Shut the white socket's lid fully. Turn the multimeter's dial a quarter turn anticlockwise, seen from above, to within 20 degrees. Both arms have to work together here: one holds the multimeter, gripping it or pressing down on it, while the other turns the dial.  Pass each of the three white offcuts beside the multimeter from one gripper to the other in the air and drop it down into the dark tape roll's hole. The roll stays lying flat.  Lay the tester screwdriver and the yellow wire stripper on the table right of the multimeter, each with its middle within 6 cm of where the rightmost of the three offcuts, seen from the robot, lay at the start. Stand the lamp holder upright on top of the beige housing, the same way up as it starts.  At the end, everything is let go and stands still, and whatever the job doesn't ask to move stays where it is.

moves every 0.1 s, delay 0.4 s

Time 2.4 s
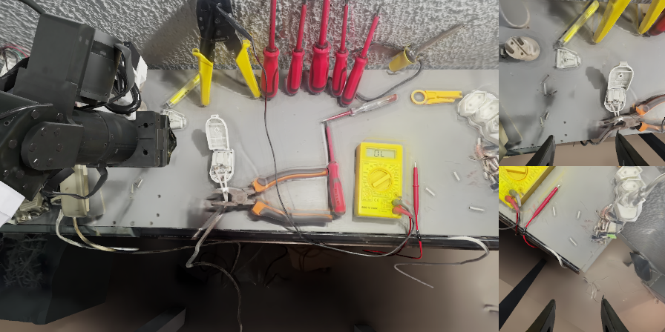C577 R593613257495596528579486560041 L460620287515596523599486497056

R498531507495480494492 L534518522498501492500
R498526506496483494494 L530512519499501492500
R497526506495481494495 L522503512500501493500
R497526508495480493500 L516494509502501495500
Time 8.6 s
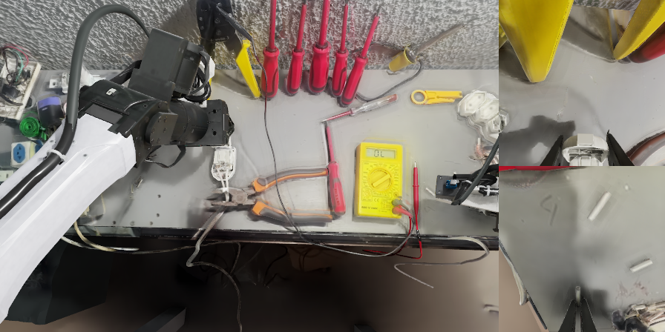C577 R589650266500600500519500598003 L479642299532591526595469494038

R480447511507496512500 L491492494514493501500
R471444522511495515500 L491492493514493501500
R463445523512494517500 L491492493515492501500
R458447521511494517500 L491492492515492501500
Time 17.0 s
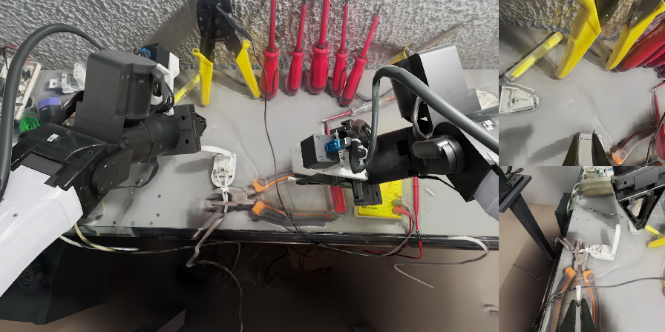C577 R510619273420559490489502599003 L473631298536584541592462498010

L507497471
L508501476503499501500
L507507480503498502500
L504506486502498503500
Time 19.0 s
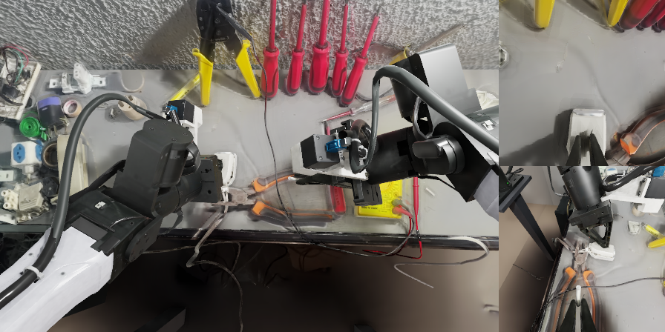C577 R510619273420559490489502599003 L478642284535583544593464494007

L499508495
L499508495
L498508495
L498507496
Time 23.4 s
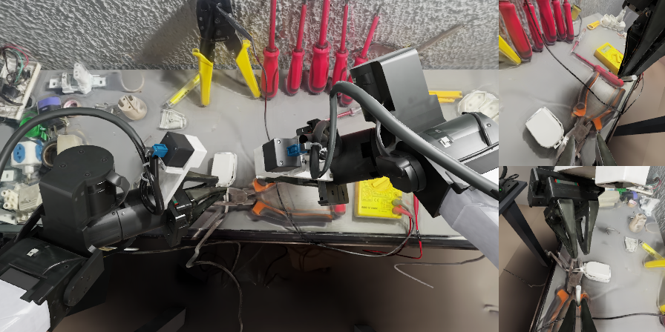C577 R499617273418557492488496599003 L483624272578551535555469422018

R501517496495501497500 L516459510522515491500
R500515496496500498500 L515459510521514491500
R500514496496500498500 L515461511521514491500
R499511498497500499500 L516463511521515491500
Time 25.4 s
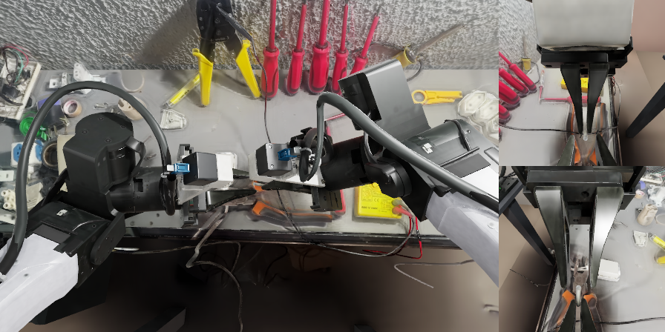C577 R499622271420559491490502599003 L495617272594531511512498401018

hold
hold
hold
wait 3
L501504500
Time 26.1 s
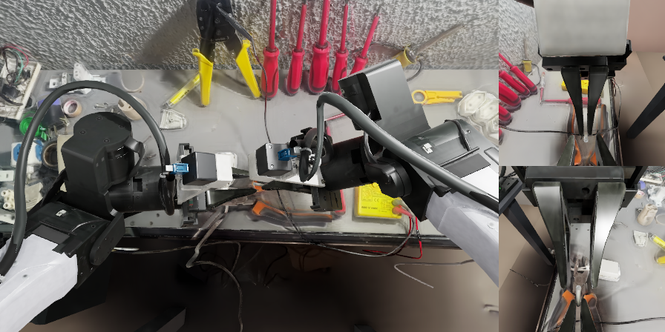C577 R499622271420559491490502599003 L495617272594531511512498401018

L503506500
L504509500
L505513498
L505515497497500502500
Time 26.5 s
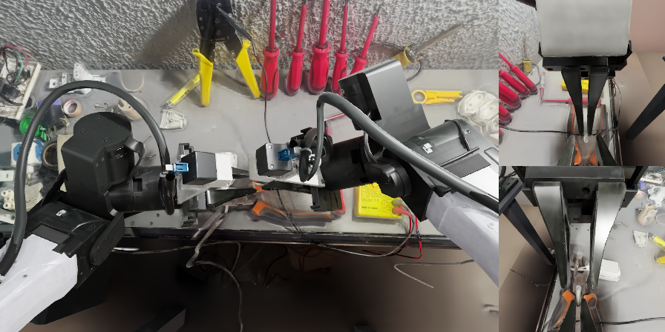C577 R499622271420559491490502599003 L495616272595531511512498401018

L503516497496500503500
L501516497496500503500
L501516497496500502500
L501516497496500502495
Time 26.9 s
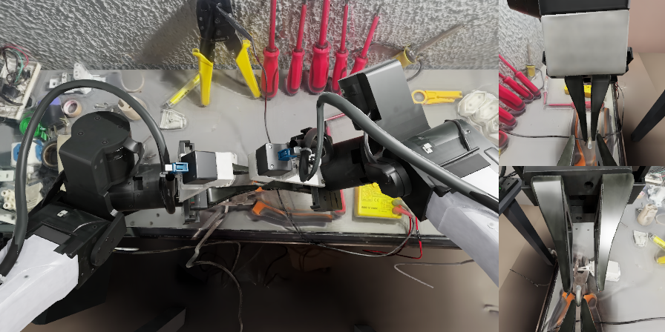C577 R499622271420559491490502599003 L496615273595529512513501401018

L501516497495500502495
L501515497496500502493
L500511497497500502494
L499508498498500501495
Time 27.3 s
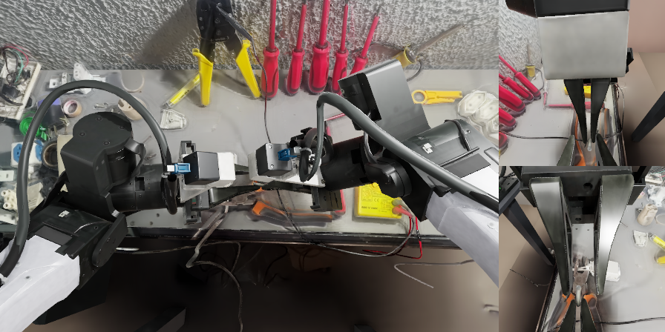C577 R499622271420559491490502599003 L496615273595529513513501401017

L499507499498499501495
L498506500
R499498500 L498505500
R499497500 L498504501
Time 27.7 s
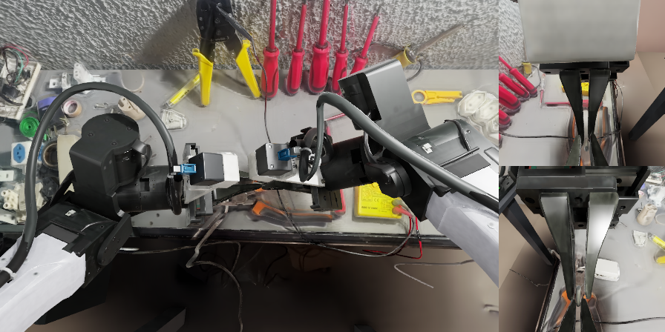C577 R499622271420559491490501599003 L497617272595530511512499401006

R500497501 L498503501
R500497501 L499503501499499501506
R500497501 L499503500
R500497501 L499502500
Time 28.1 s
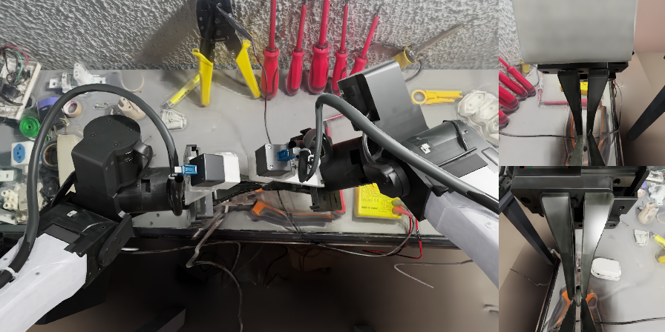C577 R499623271420559490490502599003 L497618272595531511512498401003

R500497501 L499502500
R500496501 L499502500
R499497501 L499502500
R499497501 L499502500
R499497500 L500502500
R500497501
R499497501
R499497501
R499497500
R499497501
R500497501501500500514
R500497501501500500512
R500497501501500500506
L502487500504502497500
R501502501 L502486500504502497500
R501501501 L502486499504502497500
R502502501 L502486499504502497500
R501501501 L502487499504502497500
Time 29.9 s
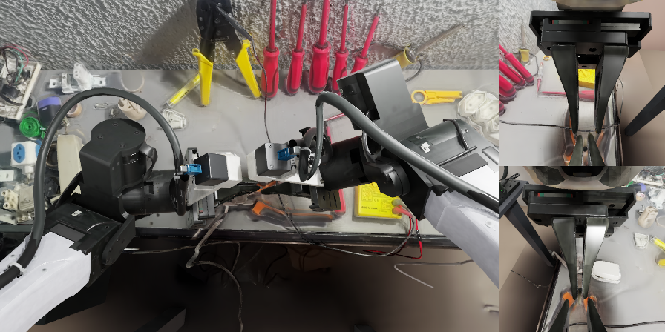C577 R498622271419558490489502599015 L496623272593535512515495401003

R512499502498506495500 L487485499502501503500
R523497504496511491500 L471485499500499509500
R523495503497512491500 L471483505505498509500
R530494505497514491500 L469482515511498508500
R534499503496515490500 L465491516508498511500
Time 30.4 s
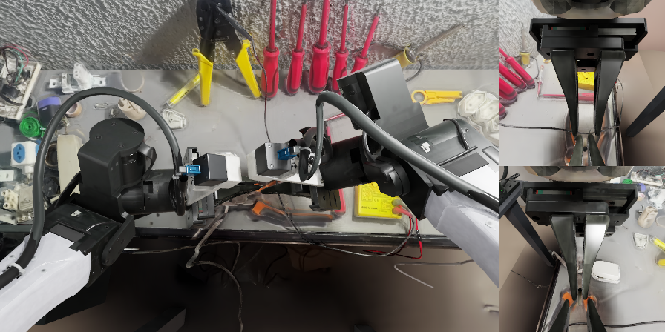C577 R498622271419558490489502599015 L496622271593534511514494401003

R537506502494515489500 L460496518507498513500
R539511502493515489500 L458495521509498513500
R539512502493515489500 L458496522510499514500
R540511501493515489500 L456500522509499514500
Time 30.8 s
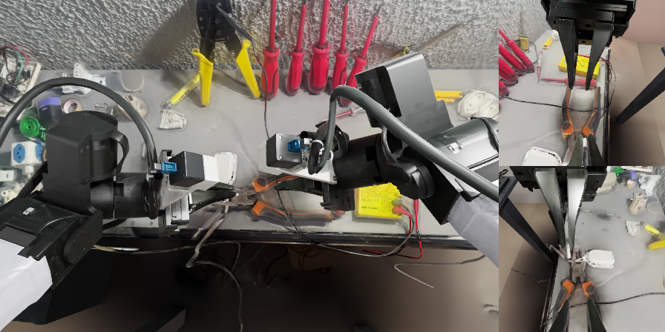C577 R504619273423564496499505600015 L486619269589544510517488402003

R530509499495512491500 L468502518508500511500
R530508499496512491500 L467507517506500512500
R533510499495512491500 L463512515502500513500
R539511500494514490500 L455513519501499515500
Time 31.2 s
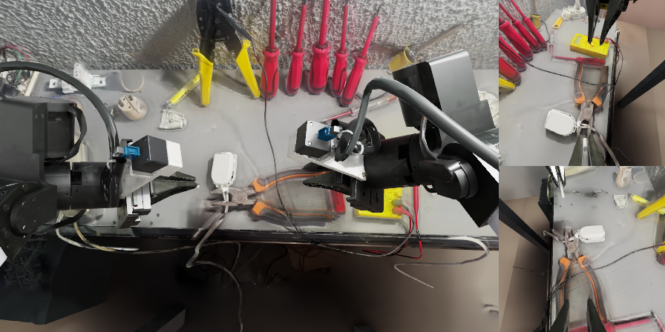C577 R515620274430571503514510599015 L473618272582555513522490403004

R532510500495512492500 L465511517502500512500
R531510498495512492500 L466511516502500512500
R532509497494512491500 L462511514500499513500
R538510498494514490500 L454512516499498515500
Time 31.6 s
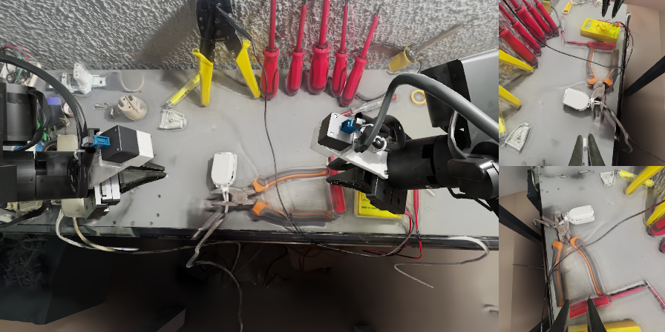C577 R523621275436576508525512596015 L461617276576563515524494403004

R531508499496511492500 L464512514500499512500
R531508499496511491504 L464512513500500513500
R533509497494512491500 L461513512498500513500
R538510499494514490500 L453513515498498515500
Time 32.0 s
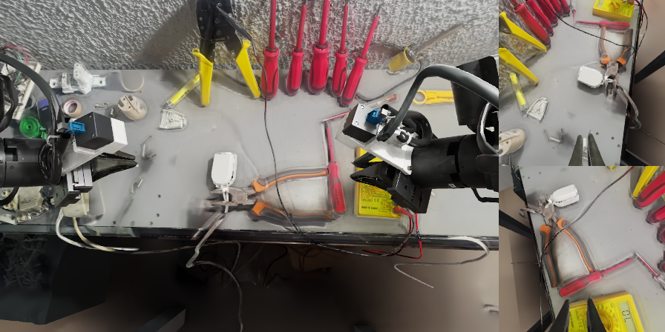C577 R532623277443581511537514592015 L450618280568571517527497404004

R531507500496512492500 L462513512498499512500
R532506500496512491500 L463514510497499513500
R534506500496513490500 L460515510497499513500
R540506502496514489500 L453516512496498515500
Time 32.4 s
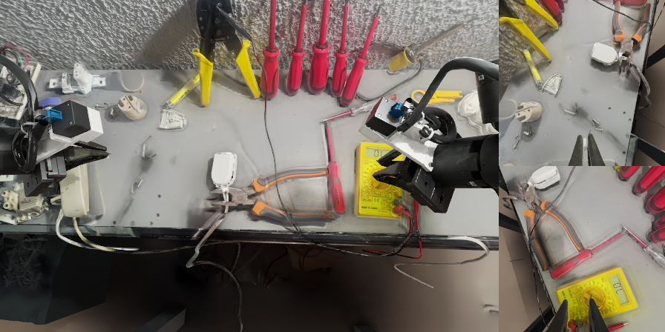C577 R541624278450586513547514587018 L439619283559578519530500405004

R545506504496516488500 L451522510496497516500
R547506505495517487500 L452527508495497518500
R542505506496515488500 L458527505495498516500
R539509507496515488500 L458529506495498517500
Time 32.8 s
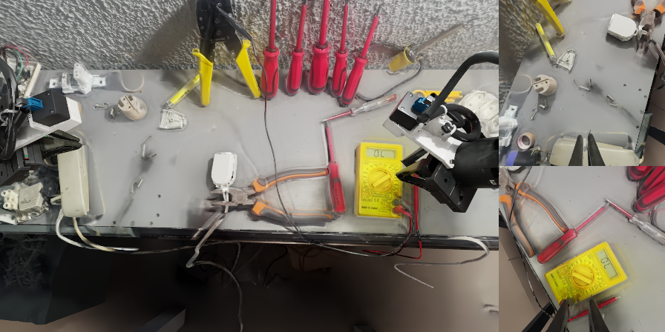C577 R550627278459590514558514580018 L428620287549585520533503405004

R538515505494516488500 L457531507496497518500
R534518504493515489500 L460529505495497516500
R532525503492516488500 L472523501495498511500
R527528503493516488500 L482516500496499507500
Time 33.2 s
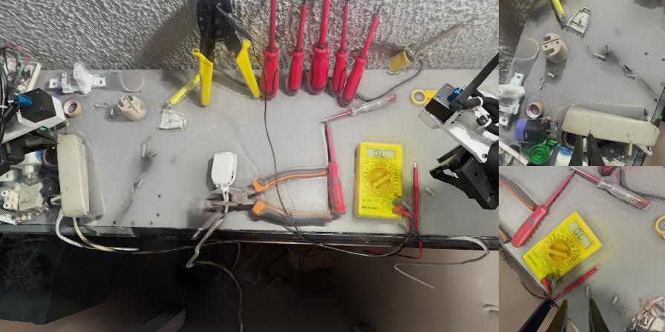C577 R562627279471594515570510570018 L416626288536592518536505407004

R524528502493516488500 L489510501497500504500
R519522501495512491500 L491510500497501503500
R517521501496511492500 L492509501498501502500
R515521501496510493500 L493509501498500502500
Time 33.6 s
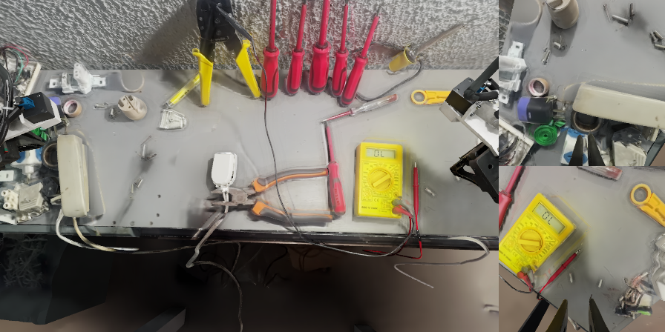C577 R571630280482597514580507560018 L407631290524596517538507408004

R515523499495509493500 L494508500
R514523498494508493500 L496504500
R513521499495508493500 L498501501
R513520499496508494500
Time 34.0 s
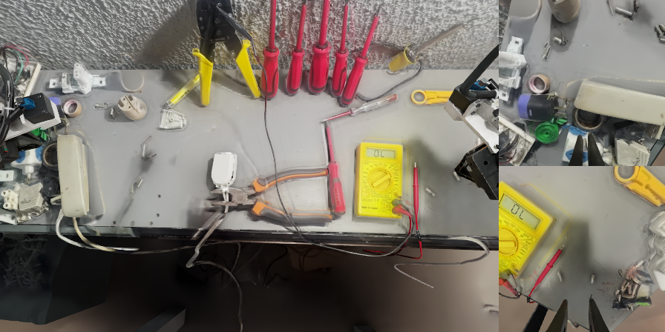C577 R574633281490599512586503551018 L406632290522596517537507407004

R512519500496508494500
R511517500497506495500
R509516500497505495500
R508513500498503496500
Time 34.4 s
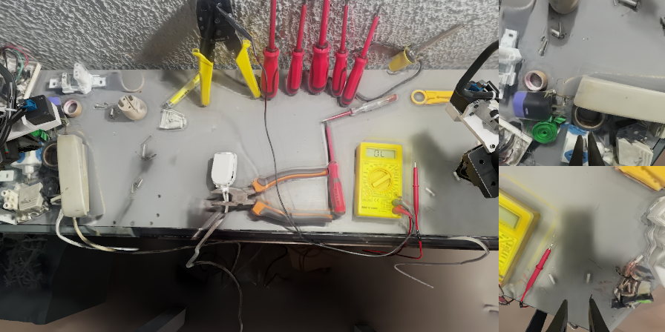C577 R577637281495599509589500546018 L404633290521597515537507407004

R507512500498503497500
R506512500498502497500
R506512500498502497500
R505510499498502498500
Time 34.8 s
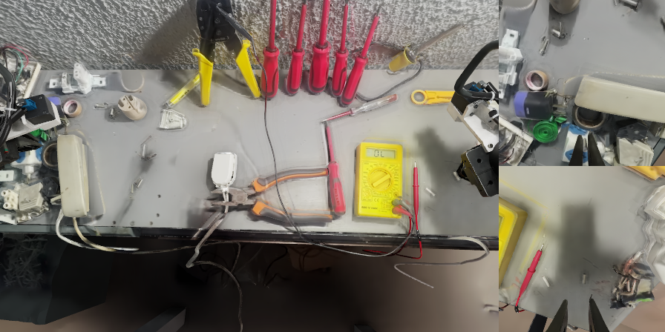C577 R578638281498600508591499542018 L404633290520597515537507407004

R504506498
R502503498
R501503498
R501503497
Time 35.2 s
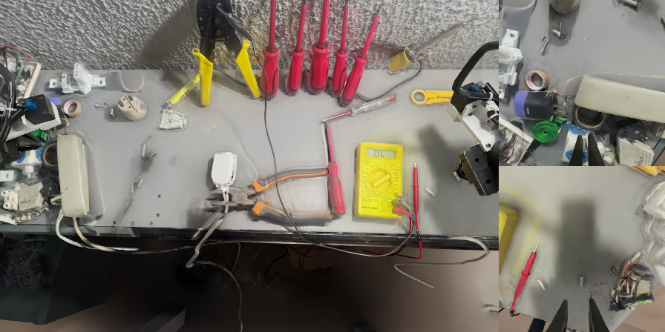C577 R579640281500600507591497541018 L404633290520597515537507407004

R501503497
R500503497
R500502497
R499501498
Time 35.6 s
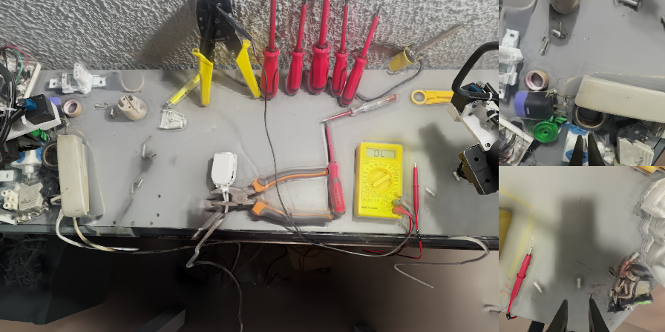C577 R579641281501600507592497540018 L404633290520597515537507407004

hold
hold
hold
R501508498498499500500 L500511499497500499500
R504515496496499500500 L500521499494500498500
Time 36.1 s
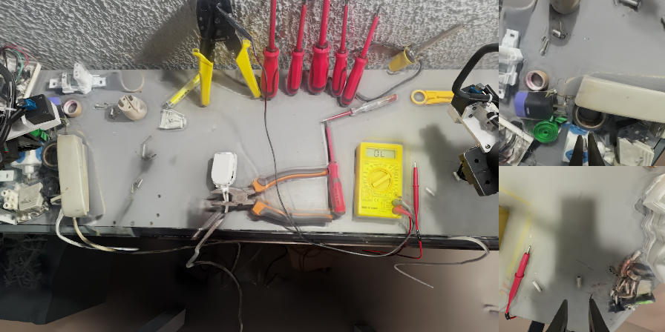C577 R580641281501600507592497540018 L404633290520597515537507407004

R503521494494499500500 L501525498493500498500
R503522493493499500500 L501522497494500498500
R501517495495499500500 L501510498497500499500
R500513497496499500500 L500503499
R501507499
R501503500
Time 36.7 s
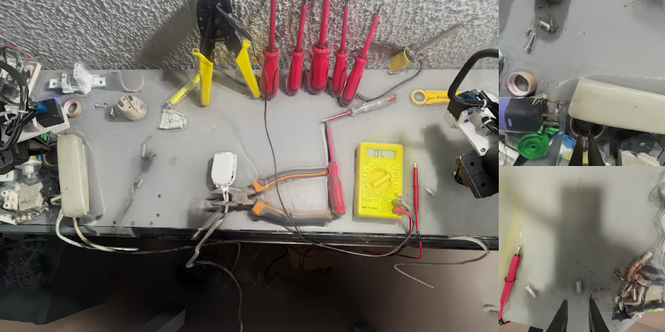C577 R580646279501600502592499539018 L405640289522597509537500407004

R501502500 L500499500500500500514
R501502500 L500499500500500500509
R501502500
R501502500
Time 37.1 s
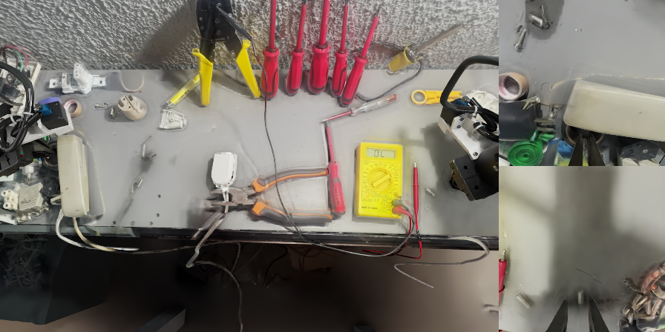C577 R580650278500600498592500539018 L405642289523597507537498407004

R501502500
R501502500
R501502500
R501502500
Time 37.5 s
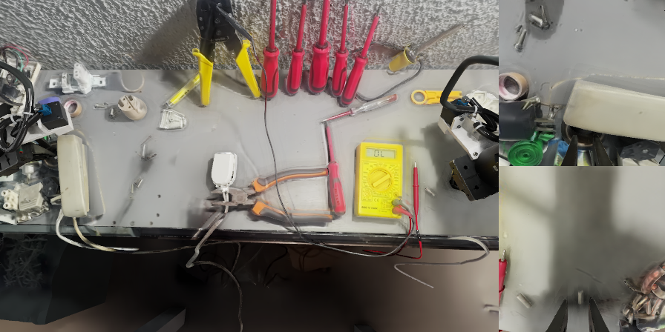C577 R580650278500600498592500539018 L405642289523597507537498407013

R501502500
R501502500499499500495 L500490501502500501500
R501502500500499500495 L499481503505500501500
R500502501500499500493 L499467505509500503500
R499502500499499500494 L498453506513500504500
R498502500499500500495 L498448506514500504500
R497502501500500501495 L512453501511502499500
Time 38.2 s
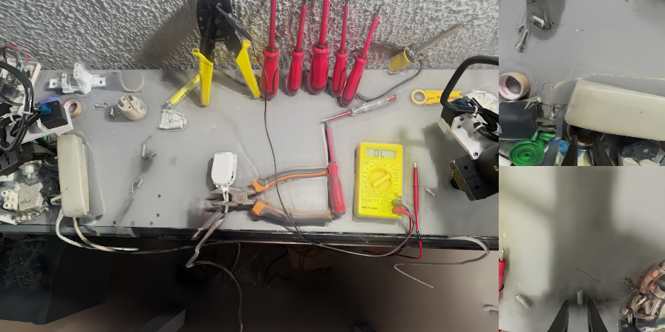C577 R581650278501600498592500539015 L405642289523597508537499407013

R496502500500500501495 L526463495507503493500
R496502499 L537468492505504489500
R496498500 L545469491505504486500
R497495501501500501500 L552471488504505484500
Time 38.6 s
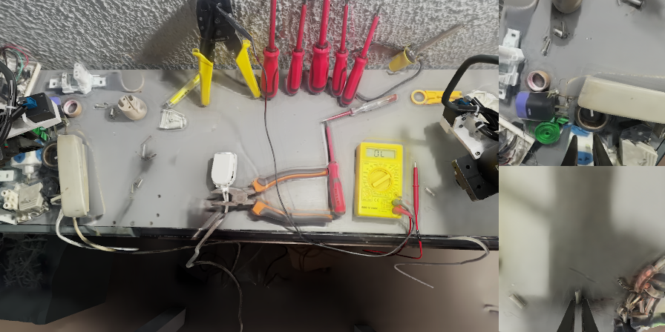C577 R582650278502600498592499540004 L404632291520597517537508408013

R497492503503500501506 L553476485503505484500
R497481505506500501500 L554483483502504483500
R497470506509500501500 L555487482501504483500
R498461509511500501500 L554488482501504483500
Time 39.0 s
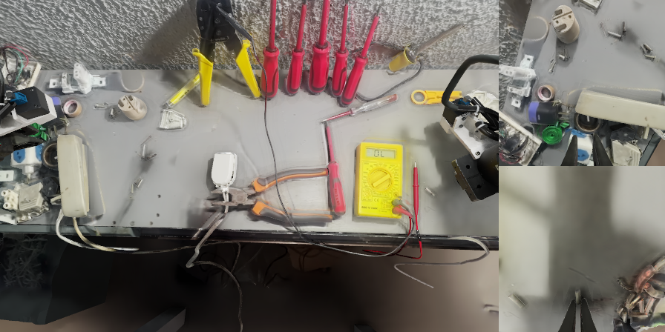C577 R582650278502600498592499540003 L412624290529594521535510407013

R493452508513496504500 L554488483502504483500
R488445506513491507500 L554488482502504483500
R484444505513488509500 L554488480502504483500
R478449504512486511500 L554489480501504482500
